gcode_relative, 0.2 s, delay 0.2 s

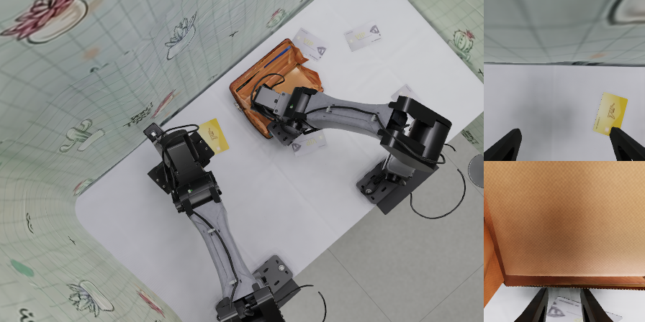R 248 -94 18, -1 4 -100, 1 -100 -4, 35. L 363 158 126, 50 1 -87, 2 -100 0, 91. Camera 173 115 1280, 7 -5 -100, -65 -76 0

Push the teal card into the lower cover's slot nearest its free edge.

T1 G91 G1 X0.0 Y-0.2 Z1.5 A0.0 B-0.2 C0.0 S34.4
T2 G91 G1 X0.0 Y0.0 Z0.0 A0.0 B0.0 C0.0 S91.5
